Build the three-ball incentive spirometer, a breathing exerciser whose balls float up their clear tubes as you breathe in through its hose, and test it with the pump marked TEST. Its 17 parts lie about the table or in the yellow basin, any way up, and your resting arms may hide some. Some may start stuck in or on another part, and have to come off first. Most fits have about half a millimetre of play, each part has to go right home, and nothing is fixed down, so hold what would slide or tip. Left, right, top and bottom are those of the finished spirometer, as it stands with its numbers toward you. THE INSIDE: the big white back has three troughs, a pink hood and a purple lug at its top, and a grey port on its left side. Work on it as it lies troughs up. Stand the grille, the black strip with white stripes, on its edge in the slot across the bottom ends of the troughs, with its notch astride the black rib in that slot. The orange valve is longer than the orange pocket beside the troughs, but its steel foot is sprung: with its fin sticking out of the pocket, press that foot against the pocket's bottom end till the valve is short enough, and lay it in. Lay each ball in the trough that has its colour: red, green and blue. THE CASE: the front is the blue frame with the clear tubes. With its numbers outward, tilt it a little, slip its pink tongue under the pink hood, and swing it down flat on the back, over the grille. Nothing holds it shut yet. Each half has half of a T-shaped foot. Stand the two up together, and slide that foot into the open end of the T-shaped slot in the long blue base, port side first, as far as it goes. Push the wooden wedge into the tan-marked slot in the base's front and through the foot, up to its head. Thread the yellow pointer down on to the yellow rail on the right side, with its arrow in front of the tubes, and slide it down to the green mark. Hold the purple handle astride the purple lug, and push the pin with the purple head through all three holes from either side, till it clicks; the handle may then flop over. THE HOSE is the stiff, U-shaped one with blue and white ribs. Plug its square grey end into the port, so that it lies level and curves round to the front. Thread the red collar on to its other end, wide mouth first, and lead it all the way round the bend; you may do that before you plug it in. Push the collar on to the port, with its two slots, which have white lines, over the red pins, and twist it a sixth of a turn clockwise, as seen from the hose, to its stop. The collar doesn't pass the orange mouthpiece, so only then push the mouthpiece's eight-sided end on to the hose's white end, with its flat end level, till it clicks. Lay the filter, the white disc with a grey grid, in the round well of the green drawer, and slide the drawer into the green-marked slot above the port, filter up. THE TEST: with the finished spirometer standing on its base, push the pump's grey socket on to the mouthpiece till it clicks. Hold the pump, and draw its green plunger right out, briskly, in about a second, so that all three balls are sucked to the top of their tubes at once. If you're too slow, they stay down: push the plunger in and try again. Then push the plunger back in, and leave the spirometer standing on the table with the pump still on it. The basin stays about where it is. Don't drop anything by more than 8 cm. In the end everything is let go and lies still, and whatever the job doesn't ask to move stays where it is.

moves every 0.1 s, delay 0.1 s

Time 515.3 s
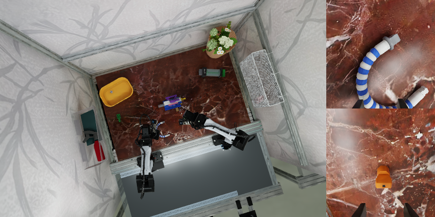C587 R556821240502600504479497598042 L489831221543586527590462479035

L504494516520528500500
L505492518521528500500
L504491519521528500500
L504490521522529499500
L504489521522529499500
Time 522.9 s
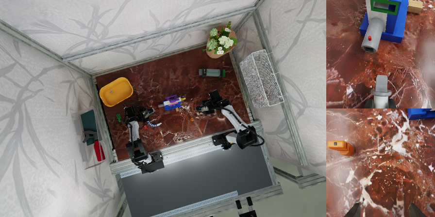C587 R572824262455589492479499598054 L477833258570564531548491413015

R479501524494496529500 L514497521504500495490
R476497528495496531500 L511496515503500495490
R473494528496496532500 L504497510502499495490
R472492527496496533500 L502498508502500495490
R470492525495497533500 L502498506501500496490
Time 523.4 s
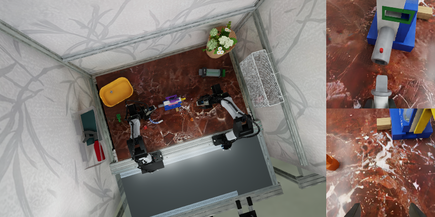C587 R566827270432571484477500597054 L480834263571562533548492412015

R468492524495497533500 L502499505501500496490
R461492520495497531500 L501499504501500497490
R457492516495498529500 L501498503
R460491512495498524500 L500498502
R461490506496498519500
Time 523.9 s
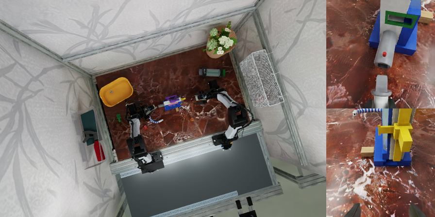C587 R555828277413545479475498597054 L481834264573560533547491412015

R467492503496499514500
R472494501496500510500
R477497498495500507500
R481498499495499506500
R484498499496499505500
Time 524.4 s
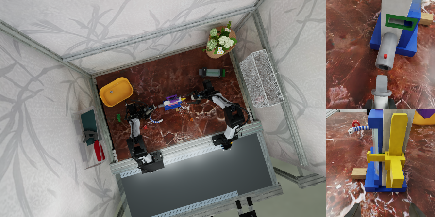C587 R545826278409535478475495597054 L481834264573559534547492412015

R486500498496499505500
R488502496496499504500
R488504495495498504500
R488504496495498503500
R491504496496498503500
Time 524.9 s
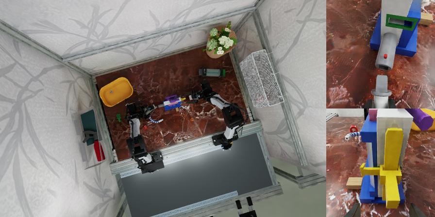C587 R540824278408532479476495597054 L481834264573559534547492412015

R494504496496498502500
R496504496496498502500
R497505496496498502500
R497505496496498502500
R498506496496498502500
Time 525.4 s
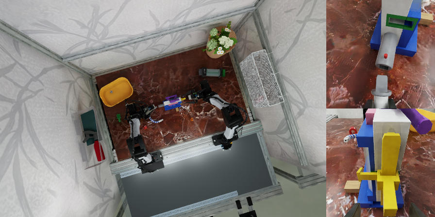C587 R539824278407531479476495597054 L481834264573559534547492412015

R498505496496498501500
R499503497
R499500498
hold
hold
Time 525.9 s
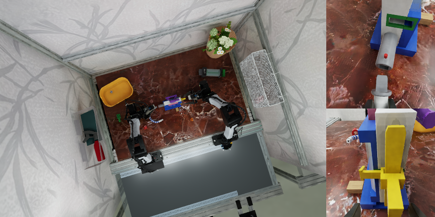C587 R539825277407529476474498597054 L481834264573559534547492412015

hold
hold
R492501499
R485503497
R486503497
R486504498501502500500
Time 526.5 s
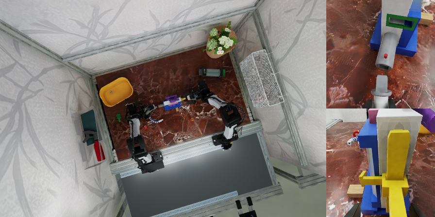C587 R536825276408528474473499596054 L481834264573559534547492412015

R488505501502503500500
R488506502502504499500
R488506502502504499500
R490505503502504499500
R492505504502504499500
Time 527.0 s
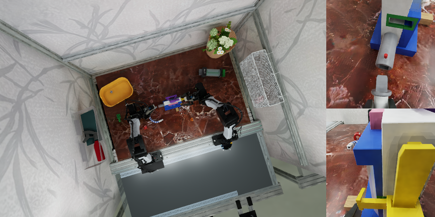C587 R531826273407526473472499596054 L481834264573559534547492412015

R493506504502504498500
R493506504502504498500
R493506504502504498500
R495506504502503498500
R497505505502503498500
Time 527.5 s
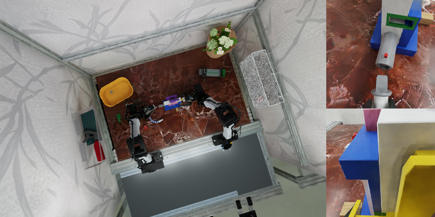C587 R528827273407527473472499596054 L481834264573559534547492412015

R499503506502504499500
R499503506502503499500
R499503506503503499500
R499504505503503498500
R499503505502503499500
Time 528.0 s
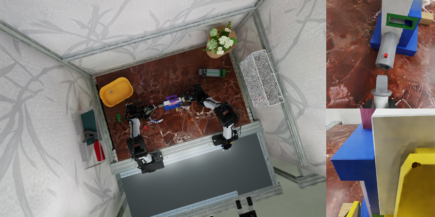C587 R527827273407527474473499596054 L481834264573560534547492412015

R500502504502502499500
R500501502
hold
hold
R501500499500500500475
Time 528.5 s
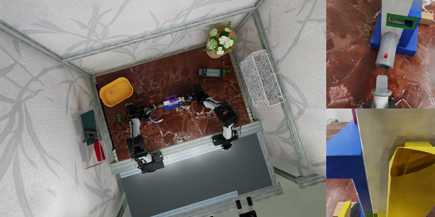C587 R527828274407528477475497597054 L481834264573560534547492412015

R501500499500500500475
R501500499500500500486
R500500499500500500490
R500500499500500500490
R501500499500500500490
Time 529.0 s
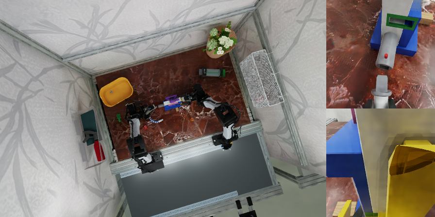C587 R527828274407528477475497597041 L481834264573560534547492412015

hold
hold
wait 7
L503501501
L505501502501499499490
L505501502
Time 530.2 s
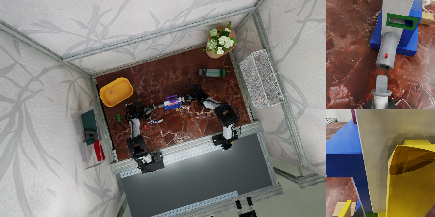C587 R527828274407528477475497597041 L481834264573559534548492412015

L505501501
L504499501
L504499500
L504499499
L504499499
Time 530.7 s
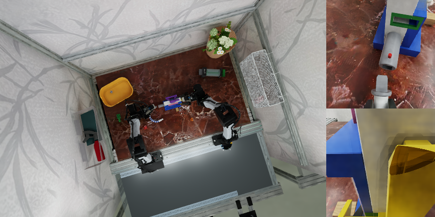C587 R527828274407528477475497597041 L481834265572559536549492413015

L504499499
L504498500
L503498500
L502498500
L501498501
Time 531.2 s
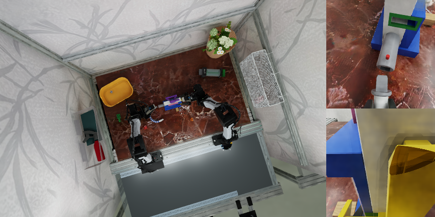C587 R527828274407528477475497597041 L482834265573559535549491413015

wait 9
L501498501
L502498501
L504498501
L504498501
L504498501
L503498500
L503498500
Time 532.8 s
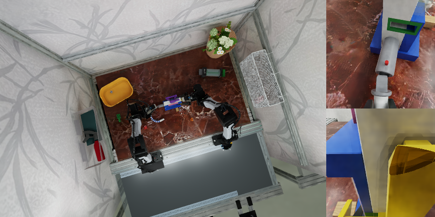C587 R527828274407528477475497597041 L483834265573559535548491413015

L503498500
L503498501
L504498501
L504498501
L504498501
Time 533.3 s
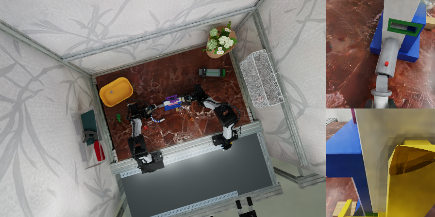C587 R527828274407528477475497597041 L484834265573559535549490413015

L503497501
L503497501
L503497501
L503497501
L503498501
L503498501
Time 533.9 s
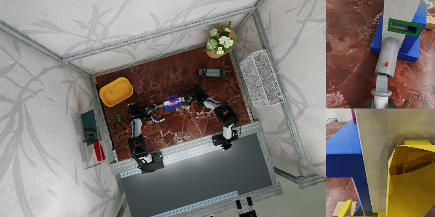C587 R527828274407528477475497597041 L484834265573559535549491414015

L503498501
L503498501
L502498501
L502498501
L502498501
L502498501
L502498501
L502498501
L502498500
L502498500
L502498500
L502498500
L501499500
L501499499501500499490
L501500499
L501500498
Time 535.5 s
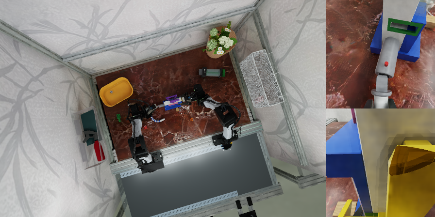C587 R528828274407528477475497597041 L484834265572560536550492413015

L501501498
L502502497
L502502497
L502503496
L502503496
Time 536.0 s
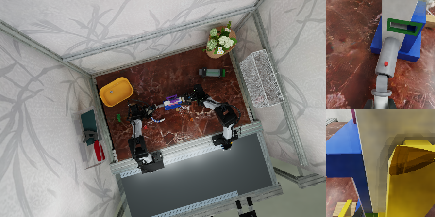C587 R528828274407528477475497597041 L484834265572559537550494413015

L502504495
L503503495
L503503496498502500490
L503503496497502501490
L503503496497503501490
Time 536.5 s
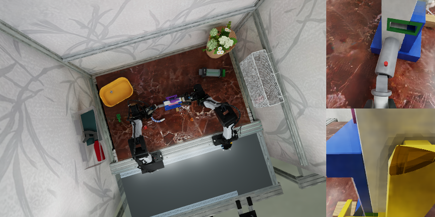C587 R528828274407528477475497597041 L484834265572559537550495413015

L503502497496504502490
L503502497496505503490
L504502497496506503490
L504502497497506503490
L504502498497506503490
